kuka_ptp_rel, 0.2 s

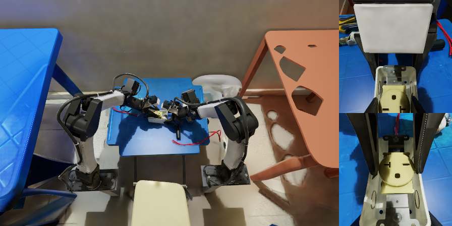R joints 26 108 50 4 -40 -40, 313 -36 26, 13 78 -61, 99 -17 -1, 59. L joints -24 116 71 -24 55 64, 323 17 60, -14 -83 -54, -99 16 1, 35. Camera -159 -20 910, 49 -3 -87, -4 -100 1

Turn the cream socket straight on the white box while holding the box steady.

R: GRIP(50.0)
L: PTP_REL {A1 0.01, A2 -0.01, A3 -0.04, A4 0.21, A5 -0.23, A6 -0.42}
L: GRIP(47.7)
